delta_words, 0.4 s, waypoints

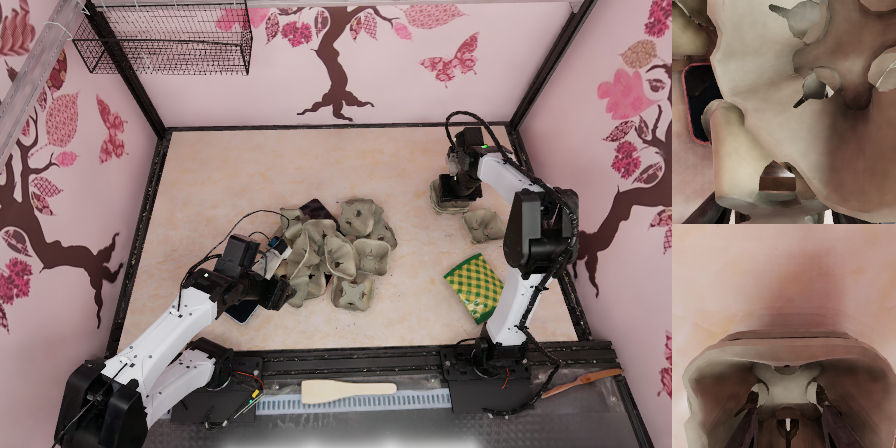R 321 858 567, -1 97 23, 100 0 4, 41. L -128 845 301, 46 84 27, 80 -26 -55, 62. Camera 917, 0 87 49, 100 0 0

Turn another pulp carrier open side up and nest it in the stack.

R left 13 up 54 near 4 tipnear 1 tipleft 5 close 1 L left 3 up 53 near 4 tipaway 0 close 4
